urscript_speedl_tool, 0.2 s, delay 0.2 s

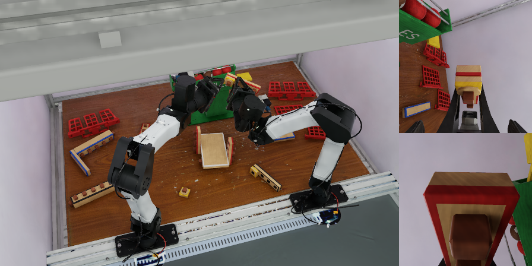R 146 878 1035, -5 -12 99, -31 95 9, 31. L 70 858 984, 63 18 76, 35 -94 -6, 70. Camera 1164, 1 74 67, 100 -1 0

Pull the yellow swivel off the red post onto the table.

speedl(in_tool([0.000, 0.000, 0.000, 0.00, 0.00, 0.00]), a=5) # right
rq_move(255) # right
speedl(in_tool([0.000, -0.007, 0.072, 0.02, 0.00, -0.01]), a=5) # left
rq_move(55) # left
